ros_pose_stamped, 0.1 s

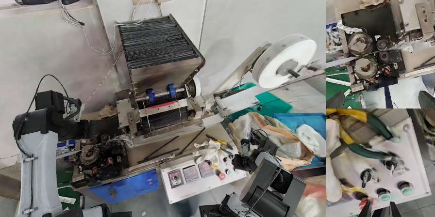R 216 -376 28, 39 13 -91, -19 -96 -21, 25. L 277 302 313, 45 1 -89, 1 -100 0, 92. Camera -73 -6 832, 65 -2 -76, -6 -100 -3
right_pose: {position: {x: 0.2157, y: -0.3756, z: 0.0276}, orientation: {x: -0.971, y: 0.115, z: -0.191, w: 0.087}}
right_gripper: {position: 0.0249}
left_pose: {position: {x: 0.2769, y: 0.3018, z: 0.3128}, orientation: {x: -0.973, y: -0.003, z: -0.230, w: 0.002}}
left_gripper: {position: 0.0922}

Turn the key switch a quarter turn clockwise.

right_pose: {position: {x: 0.2412, y: -0.3961, z: 0.0322}, orientation: {x: -0.963, y: 0.121, z: -0.222, w: 0.095}}
right_gripper: {position: 0.0260}
left_pose: {position: {x: 0.2769, y: 0.3018, z: 0.3130}, orientation: {x: -0.973, y: -0.003, z: -0.230, w: 0.002}}
